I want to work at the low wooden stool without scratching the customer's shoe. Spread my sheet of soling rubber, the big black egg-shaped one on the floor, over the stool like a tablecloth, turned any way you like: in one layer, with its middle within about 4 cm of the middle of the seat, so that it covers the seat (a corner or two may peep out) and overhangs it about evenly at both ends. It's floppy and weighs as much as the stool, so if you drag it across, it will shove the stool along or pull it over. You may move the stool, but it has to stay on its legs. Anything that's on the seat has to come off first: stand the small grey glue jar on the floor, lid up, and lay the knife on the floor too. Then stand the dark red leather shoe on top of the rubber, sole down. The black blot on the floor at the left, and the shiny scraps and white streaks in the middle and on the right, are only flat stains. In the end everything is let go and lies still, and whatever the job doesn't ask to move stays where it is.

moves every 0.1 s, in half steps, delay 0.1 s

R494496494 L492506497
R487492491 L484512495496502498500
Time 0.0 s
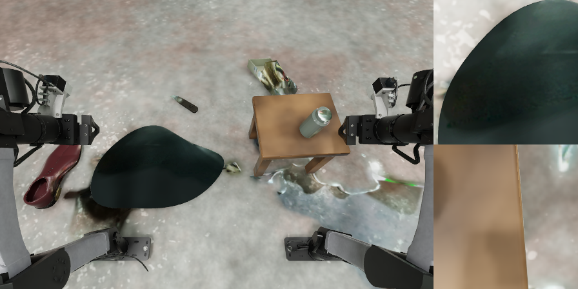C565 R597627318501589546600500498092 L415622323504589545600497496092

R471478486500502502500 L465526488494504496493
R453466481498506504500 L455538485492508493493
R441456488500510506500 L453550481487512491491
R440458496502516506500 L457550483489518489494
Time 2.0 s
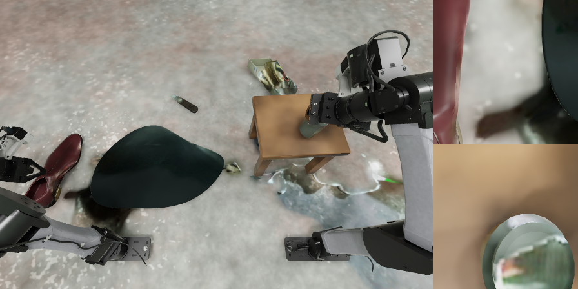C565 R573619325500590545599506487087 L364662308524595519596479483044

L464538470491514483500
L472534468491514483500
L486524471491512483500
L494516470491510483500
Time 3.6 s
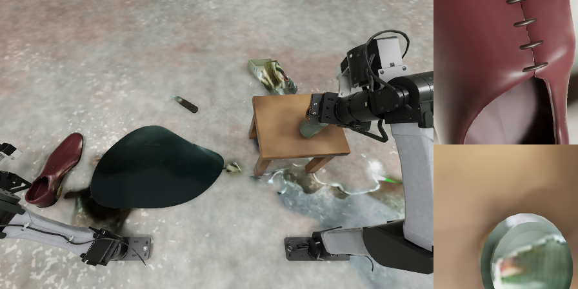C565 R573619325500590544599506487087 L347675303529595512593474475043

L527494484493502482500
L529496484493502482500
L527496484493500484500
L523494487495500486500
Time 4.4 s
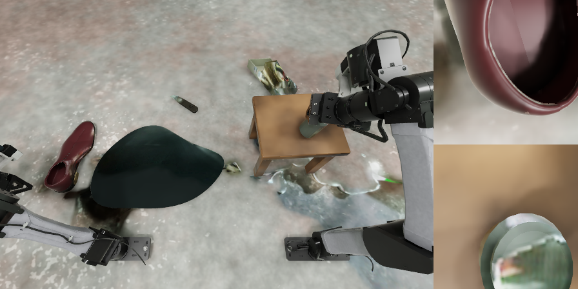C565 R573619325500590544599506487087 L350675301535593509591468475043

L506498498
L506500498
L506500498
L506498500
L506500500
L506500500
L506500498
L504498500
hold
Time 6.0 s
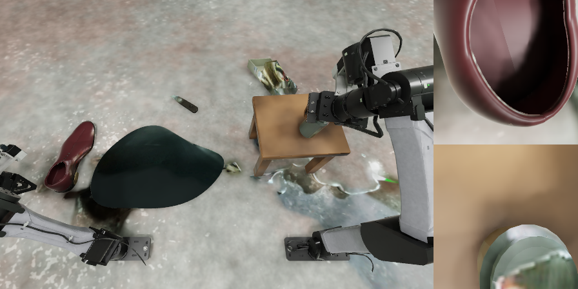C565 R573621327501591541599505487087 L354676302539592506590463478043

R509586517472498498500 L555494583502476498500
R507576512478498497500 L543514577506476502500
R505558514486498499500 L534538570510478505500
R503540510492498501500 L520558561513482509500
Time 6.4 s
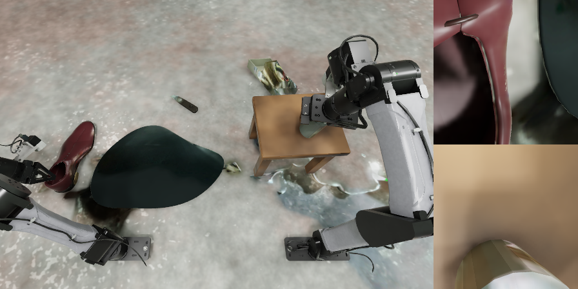C565 R574633330504596528599500486087 L368679310546589501588455487043

R504530508494498500500 L508568558517486513500
R504524504494498500495 L494558557519490517500
R504522502494498500495 L485544555521492517500
R504522500494498500489 L481526553523492517500
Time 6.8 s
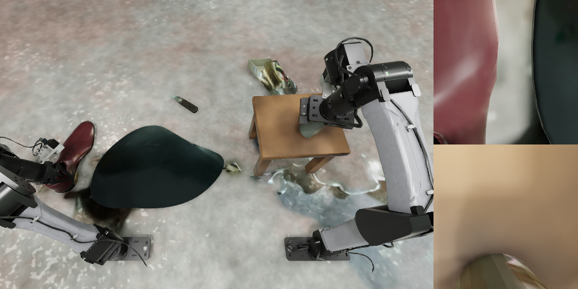C565 R574634331504596529599500486083 L373690312547588501588454491043

R504522498494500500491 L481518547521494515500
R504520498494500500484 L479510543521494515500
R504518498494500500488 L479506541519496513500
R504514498494500500483 L478504539519496513488
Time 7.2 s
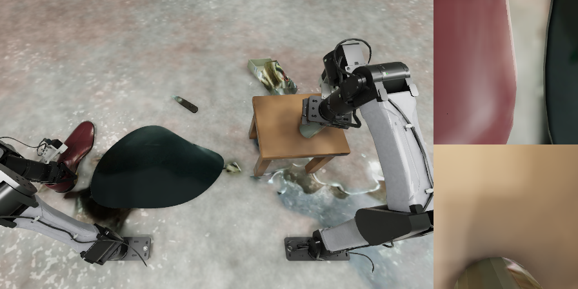C565 R574636331504596527599500486063 L373692313545589503589455491043

R502510498496498500489 L478504539519496513488
R500508498498498500460 L478504537517496511485
R500506498498500500460 L480500537517496511491
R502504498498500500460 L482498533515498509486
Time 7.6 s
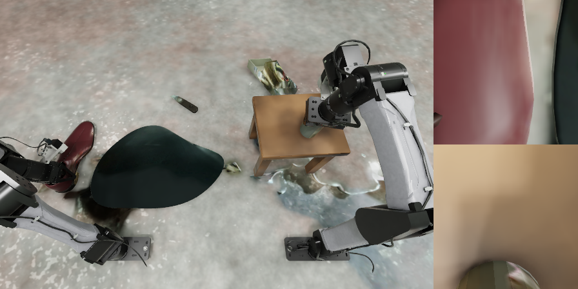C565 R574637331503596526599501487050 L372692314544590505590457491023

R502504498498500500460 L486498527512498507490
R502492498502500500460 L489498519510498505482
R502482498 L489498517508498505485
R502456498510500499490 L489498517508500505487
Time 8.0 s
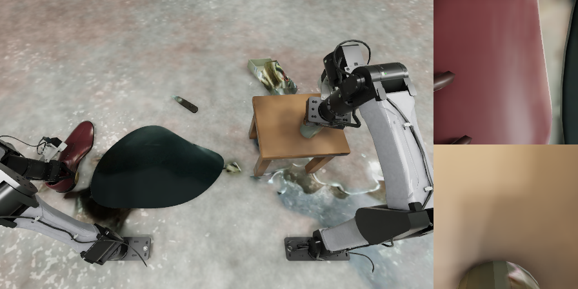C565 R574637331502596526599501487049 L372692315542590507590458491014

R502432500516500501490 L489500517508500505488
R502434498516500501490 L491500515508502503488
R502442494514500501490 L491488513508502503490
R501456490508500499490 L493478512508502503490
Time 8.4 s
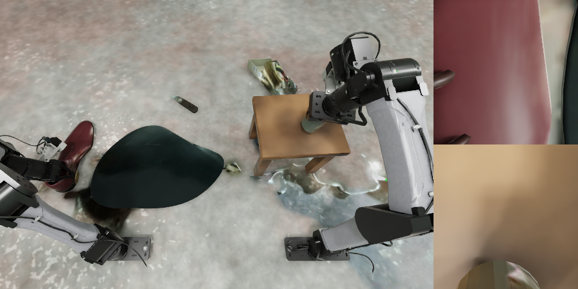C565 R574631333501595532599503487049 L371692316542590507591458492013

R501460490508500499490 L493464512508502503490
R501466492508500499490 L493454510506502504490
R501478492 L495446510506502502490
R501480492 L498442504
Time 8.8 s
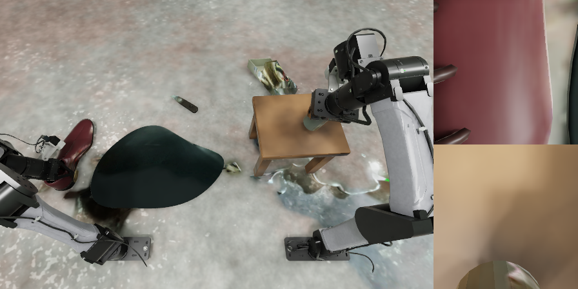C565 R574628332501594534599503487049 L370691317540591510592461491012

R501480492 L506444498
R501480492 L513448489
R502478494 L517450485496502492490
R502482496 L519448485496502492490
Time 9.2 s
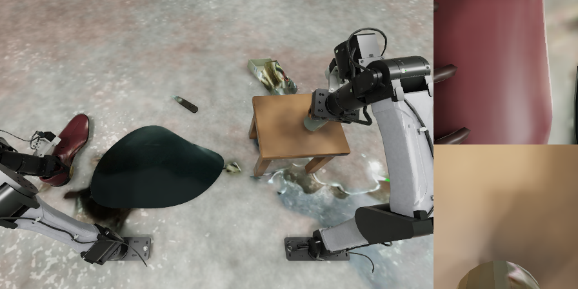C565 R574627332501594535599503487049 L368688319537592512593464490012

R502488496 L517446485496502492490
R502496496 L517448485498502492490
R502496498 L517454485496502492490
R502496498 L519460485496502492490
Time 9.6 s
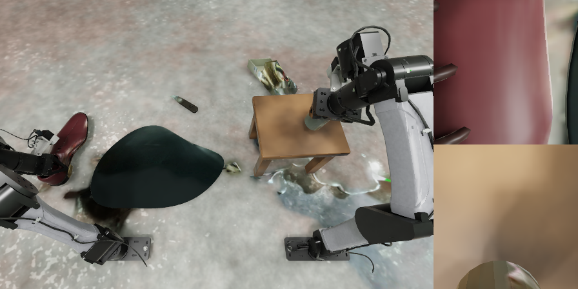C565 R574626332501594535599504487049 L368685319537592512593464490012

R502496498 L517462485496502492490
R502496498 L517464485496502494490
R502496498 L517464485498502494490
R500496498 L517470485498502494490
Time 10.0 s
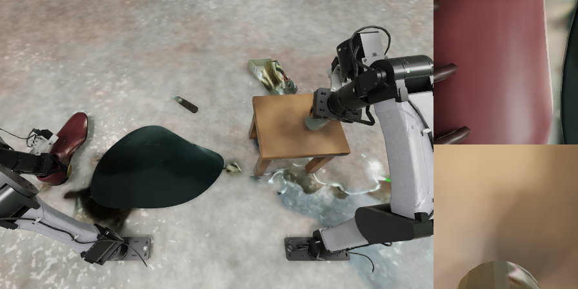C565 R575626332502594535599503487049 L368683319538592512593464490012

L517478485496502492490
L513490487496502492490
L511498489496502494490
L507502492
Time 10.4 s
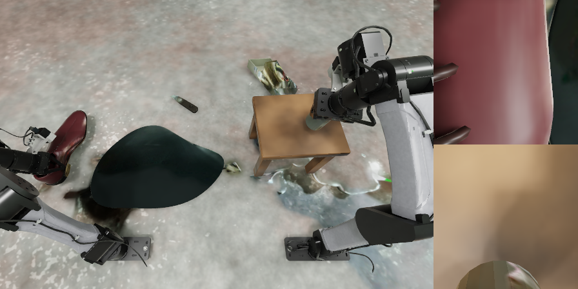C565 R575626331502593536599503487049 L370680318539591511592462489012

L504504496
L500504498
L500506498
L500504498
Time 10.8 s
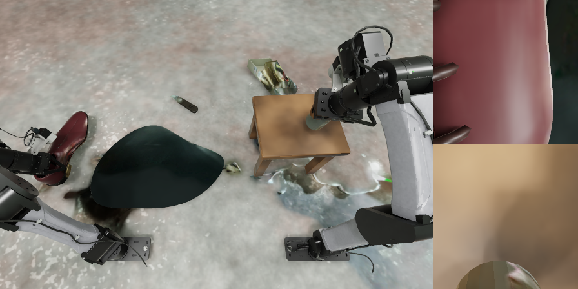C565 R575626331502593536599503487049 L370680318540591510591461489012

L500504498
L500504498
L500504500
L500504500
L500504500
L500504498
L500504498
R505506492498500500490 L512504495500502498490
R511508483496500500490 L521504491500506498490
R524516460494500498490 L545504479500514498490
R533518444492500499490 L562498474502522502490
R542516431494502498490 L576492473504530504490
R544512429 L577490475506532508490
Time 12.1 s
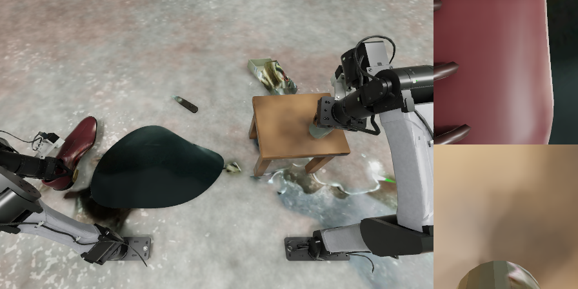C565 R578628325503595532599501486049 L378681314544590506589457485012

R541512427496500500490 L570496474504532508490
R542514429 L568502470504532508490
R538518431496498502490 L566506470502532508490
R536526430494498502490 L568506468502532508490
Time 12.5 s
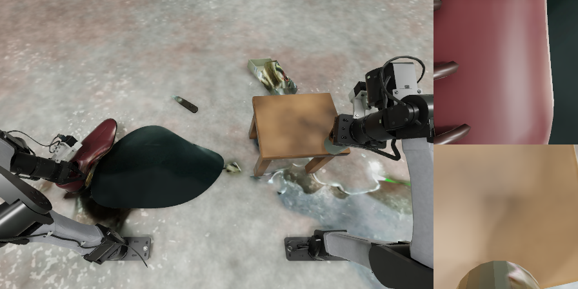C565 R587629311507594533598499482049 L394679309545589500585458468012

R534536434492500504490 L568506468501532508490
R534544438492500504490 L566506466501532508490
R533558448490500507490 L566508464501532508490
R532564460490500507490 L566508464499532508490
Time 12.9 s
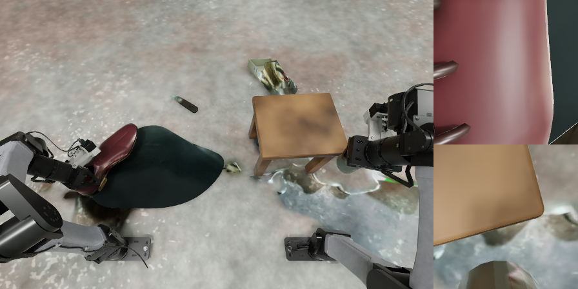C565 R594635299509596528597498477049 L408679304544590495579458454012

R529568476494500506490 L568508462499532508490
R529570486496500506490 L568508464499530508490
R528572494500500506490 L568508460498530506490
R530572498504500506490 L566510462496528506490
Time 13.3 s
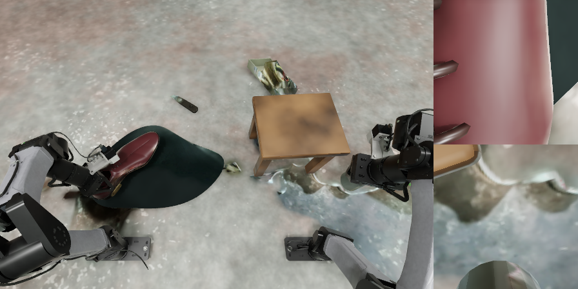C565 R600646292509597521596498472049 L422678298541590488569461439012

R530574504506500506490 L566510462496524506490
R530574506508500503490 L568510462494524504490
R531574510510500503490 L568512462494522504490
R531574510512500501490 L568512464496520504490
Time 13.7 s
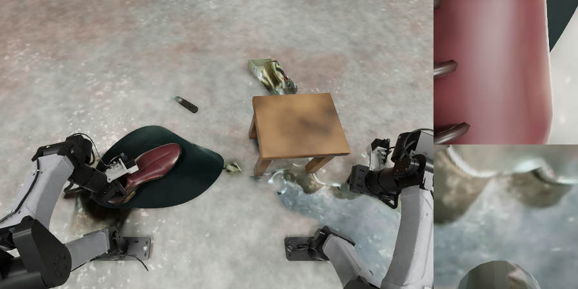C565 R605659289509598520595498468049 L435678292537591481556461427012

R533572510512500501490 L570512464496518504490
R535572510512500501490 L572512467498518502490
R537572510512502501490 L574512471500516500490
R537574508512502501490 L574512473500516500490
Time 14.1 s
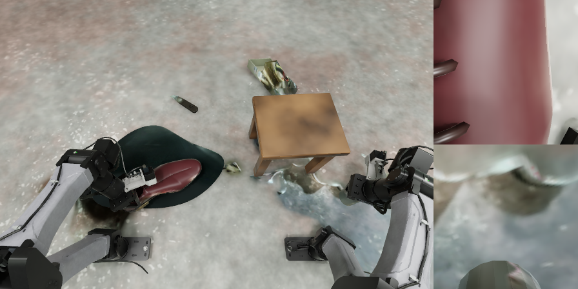C565 R610672287509598520593499463049 L447679284531591473543461418012

R533576508510500501490 L576510473500514500490
R531576508510500501490 L577510475500514500490
R521576511510498501490 L579508475502514498490
R515578513508496501490 L581508477502514498490
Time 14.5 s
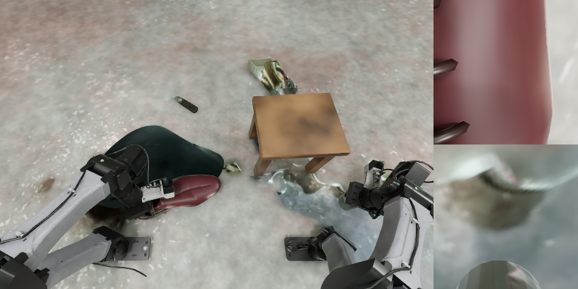C565 R614682285511597520592498460049 L458680277525591467530460413012

R509564515508496501490 L583506479502514496490
R507552518508496503490 L587504482504514496490
R507534518510498503490 L593502486504514496490
R503528514508498503490 L600498492508514494490
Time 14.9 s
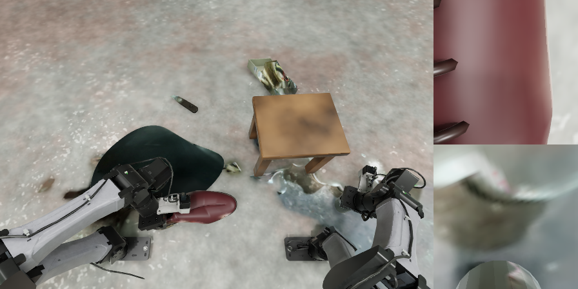C565 R616692286512597521592498460049 L469681266517590460516457411012

R499520512506496506490 L608498493509514489490
R495516508504496506490 L612500493509514487490
R492514506504496508490 L610508489509512489490
R492514504504498508490 L606512489509510489490
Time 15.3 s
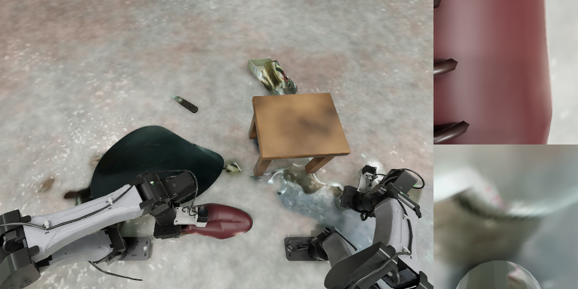C565 R617693287513596523592497460049 L480681260510590458504457410012

R490514503502498508490 L588512498509506487490
R490514503502498508490 L575520507509502485490
R490512503502498508490 L565526512509498485490
R494508502502498506490 L561532512509498487490
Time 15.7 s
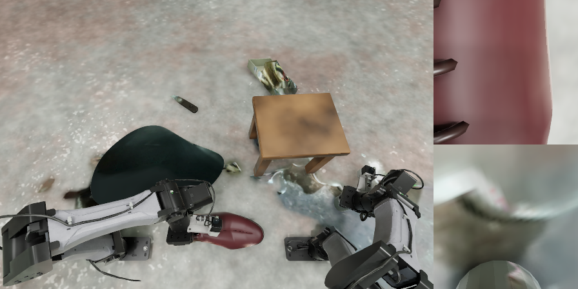C565 R616694287511597524592499461049 L487684257508590458499458409012

R498504502 L555532511509500487490
L545532513507498490490
L537530516507498490490
L533532514507496490490
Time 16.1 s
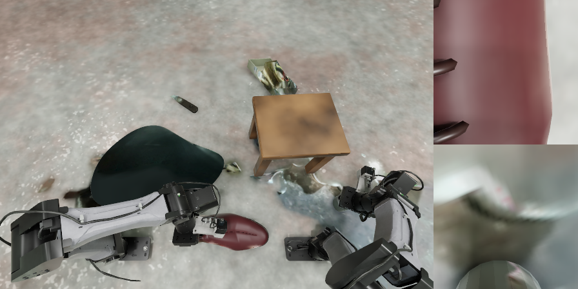C565 R616694287510597524592501461049 L490686256509590458497458409012

L529534512505496492490
L527532512505496492490
L529530512505496492490
L529526512507496492490
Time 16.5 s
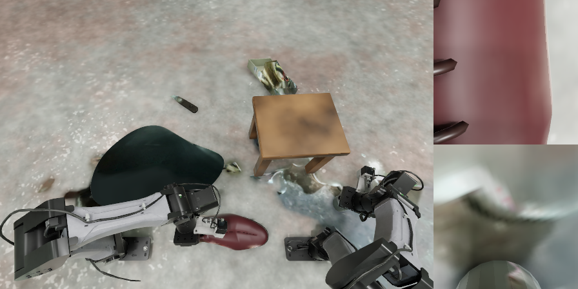C565 R616694287510597524592501461049 L490689256509590458497458409012

L529522514507496492490
L529518512505496492490
L527518512506496494490
L525518512506498494490
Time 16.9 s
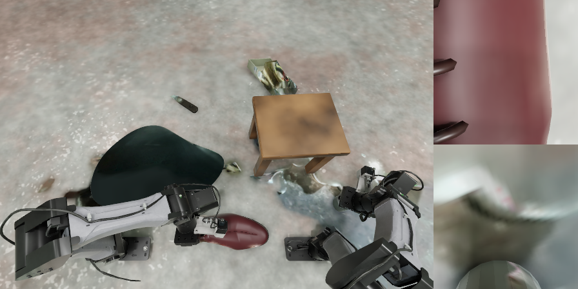C565 R616694287510597524592501461049 L490690257510590459497459409012

L525518512506498494490
R498500502500500500524 L525514510505498492532
R498500502500500500524 L525514510505498492532
R498500500500500500521 L519512511506498494523
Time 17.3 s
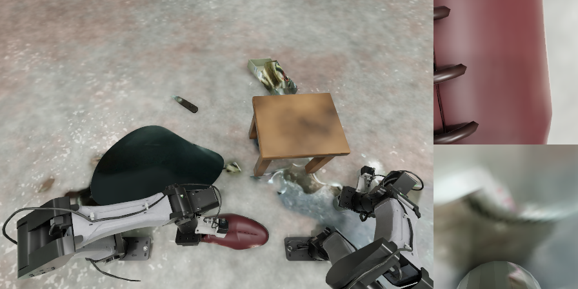C565 R616695287509596525592501462071 L494690257515590459495460409042

R500498496 L498510506
R500498494 L490510507504498506500
R500498494 L490510505504498506500
R500498496 L490510505504498506500
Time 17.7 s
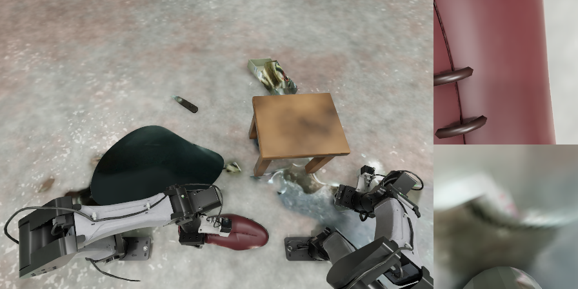C565 R616695288509596526592501462071 L495690257516590459495460409042

R500498496 L490510505504498506500
R500498494 L488508507504498506500
R500498494 L488508507504498508500
R500498494 L488506505502498506500
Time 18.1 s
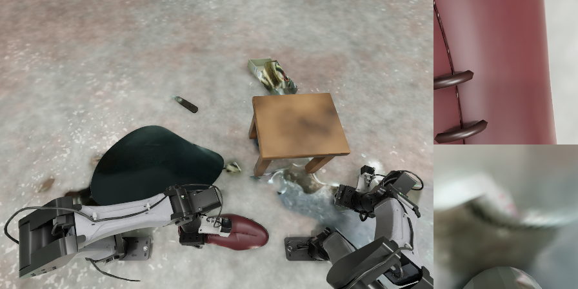C565 R616695288509596526592501462071 L495691257516590460495460409042

R500498496 L490506505502498506500
R502498496 L490506505502500506500
L490506503502500506500
L492504502
L492504502
L492504502
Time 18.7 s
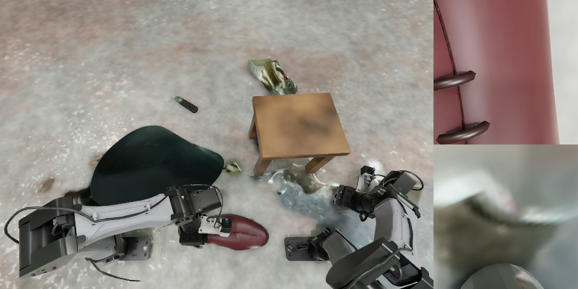C565 R616695287509596525592501462071 L495691257516590460495461408042

L492504501
L494502500
L494502500
L494502500
L494502500
L494502500
L494502500
L494502500
R498480496 L491486509
R496462492 L487468515
R489422485 L476432528
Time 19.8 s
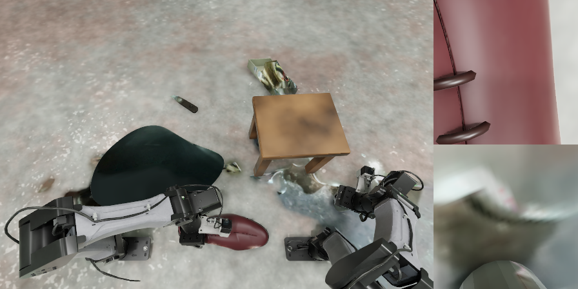C565 R615693286509596525592501462071 L495691258515591460495461408042

R483394479 L467400542502498504500
R461400480500500500500 L448400533510494501500
R437426482498500504500 L433412512516494499500
R415456485499500508495 L415440493518492499500
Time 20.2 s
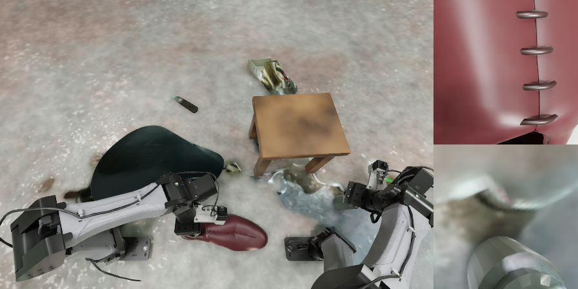C565 R614677287515594530593497462071 L489683266512594467503467406042

R411468488499502508495 L407468492518488503500
R417468493502506506495 L406488500514480503500
R424466497506508506500 L413494514514474501500
R426468499508510507500 L421494525514472495500
